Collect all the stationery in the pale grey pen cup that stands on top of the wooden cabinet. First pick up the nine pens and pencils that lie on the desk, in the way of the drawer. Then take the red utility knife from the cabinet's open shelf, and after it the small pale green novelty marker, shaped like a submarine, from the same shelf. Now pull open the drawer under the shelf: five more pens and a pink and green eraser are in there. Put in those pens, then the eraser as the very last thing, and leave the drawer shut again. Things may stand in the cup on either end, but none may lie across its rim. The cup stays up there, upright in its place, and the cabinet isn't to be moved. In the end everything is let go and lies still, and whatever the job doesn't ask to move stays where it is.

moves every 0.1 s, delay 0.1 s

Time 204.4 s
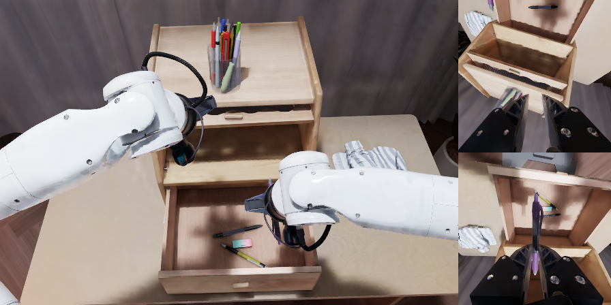C554 R520675345491590542401497486010e601607293 L473640371506577563408528475020e401607296

R512481494508499501491 L498516492495496498500
R507478500509500502491 L498520490493495497500
R506470504512500502491 L498529485489492496500e500493497
R506470505512499502491 L498529486490493497500e501490496
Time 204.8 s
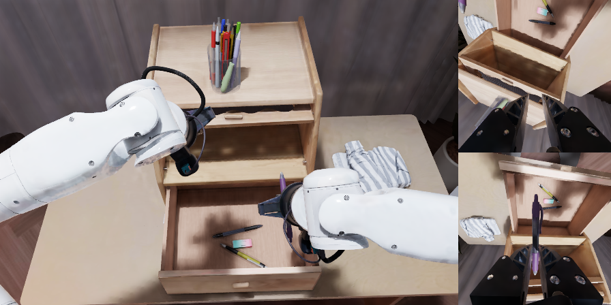C554 R523667343489584553401496485010e607607285 L473647367506583555411530465020e400607295

R499472511511499502491 L498523488492493498500
R492471518512499502491 L500526486491493497500
R489469521513499502491 L500529486490493496500
R489471521512500502491 L502529487490493496500e502498502
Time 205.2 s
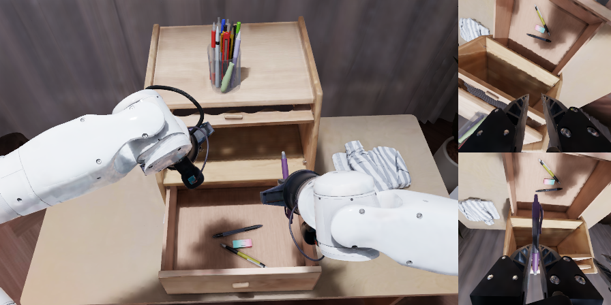C554 R522656349486574566402496483010e609607282 L473658361505589545417528452020e401605295

R488471522511500502491 L504527489490493497500e505495503
R486472523511499501491 L504524491491493498500
R490480517508499501491 L503517494494495498500
R490481516508499501491 L505520494494495497500
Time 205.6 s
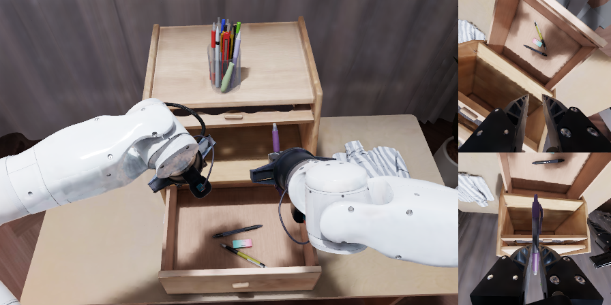C554 R517645357483562576402496482010e606604285 L474668356506594533423525441020e402605297

R489475521510500502491 L510524493492494496500e508500507
R487473523511499502491 L511528492490494497500e511500509
R491481516507499501491 L506517496494495499500
R491482515507500501491 L507518496494495498500
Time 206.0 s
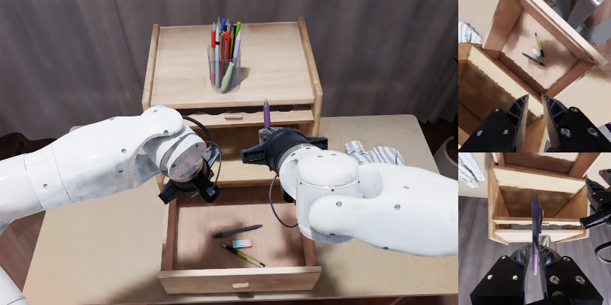C554 R513636365481551584402496480010e603602288 L478677353508597523429521433020e405607300

R488476520510500502491 L510523494492494496500
R486473523511499502491 L511527492490493496500
R490482516507499501491 L508519495493495498500
R491482516507500501491 L508519496494495498500e508504507
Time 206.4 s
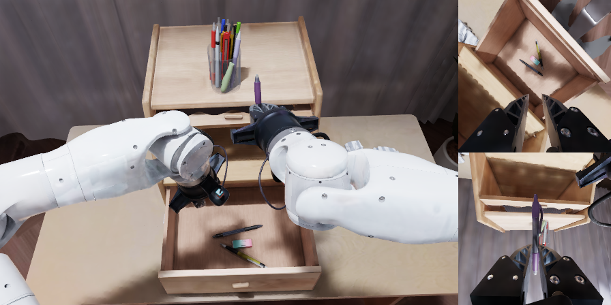C554 R508627372479539590402496479010e599600291 L481685350511599512436517425020e407610303

R488476520510500502491 L511523494492493497500e509507508
R486474523511499502491 L510528492490493497500
R491483516507499501491 L507519495494495498500
R492485517507500501491 L507520496494495498500
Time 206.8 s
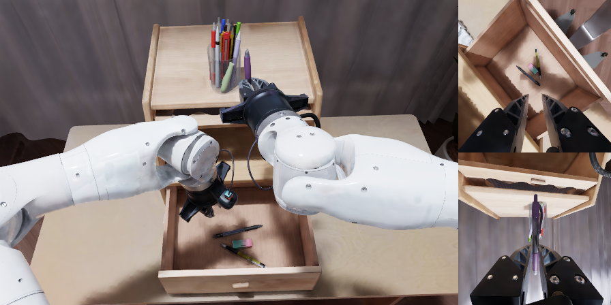C554 R503617380477526594403497477010e595599296 L486694348515599502444510418020e411615307

R488480523510500501490e488504515 L510525494492494497500
R486479526510500501490e485505517 L510529493491493497500
R490487517506500502490 L507519496495496498500
R490488519507499502490 L505521498497497499500
